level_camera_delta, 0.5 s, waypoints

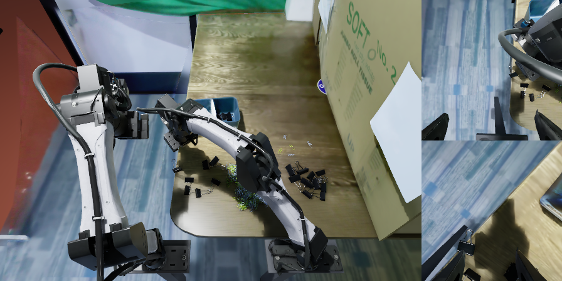R -131 770 524, -20 95 25, 77 -1 63, 53. L -237 545 416, -3 88 48, 100 2 3, 92. Camera 866, -2 82 57, 100 2 0

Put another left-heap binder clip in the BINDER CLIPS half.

R482538444485539497501 L500500500500500500500
